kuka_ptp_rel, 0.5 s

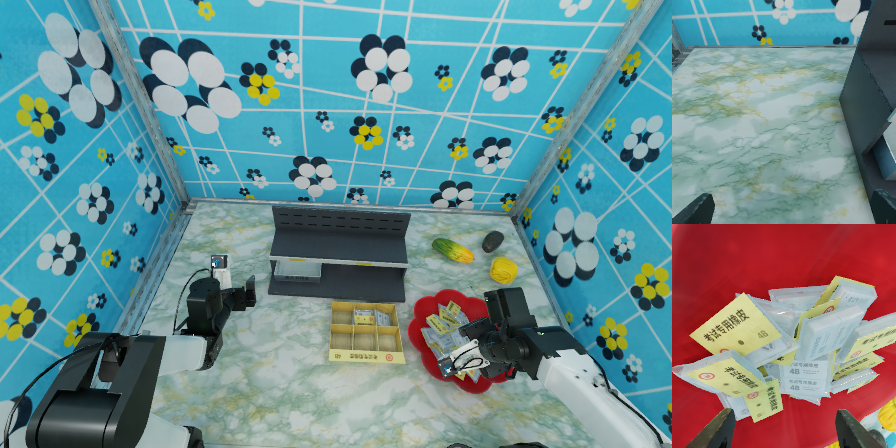R joints 8 64 40 -45 0 -108, 238 -274 83, 35 4 -93, 84 43 34, 60. L joints -1 89 22 43 -2 -2, 388 304 82, 92 2 -40, 3 -100 1, 93. Camera -51 45 797, 67 0 -74, 3 -100 3

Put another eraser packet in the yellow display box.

R: PTP_REL {A1 0.17, A2 0.04, A3 -0.01, A4 -0.01, A5 0.08, A6 0.24}
R: GRIP(60.3)
